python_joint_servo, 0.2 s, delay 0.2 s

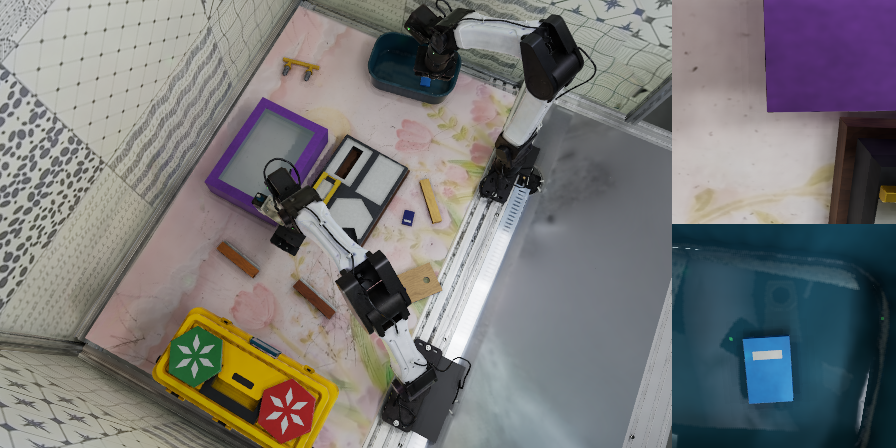R joints -20 93 61 -49 12 54, 281 -442 73, 6 -25 -97, -97 -25 0, 39. L joints -29 122 97 -55 -6 -25, 404 106 57, 17 -1 -98, -5 -100 0, 86. Camera 158 376 1189, 14 -28 -95, -89 -45 0
right.servo_j([-0.354, 1.615, 1.058, -0.848, 0.209, 0.944])
right.gripper.move(0.039)
left.servo_j([-0.504, 2.133, 1.690, -0.955, -0.104, -0.433])
left.gripper.move(0.086)

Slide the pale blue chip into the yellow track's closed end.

right.gripper.move(0.040)
left.servo_j([-0.507, 2.136, 1.694, -0.964, -0.106, -0.436])
left.gripper.move(0.074)
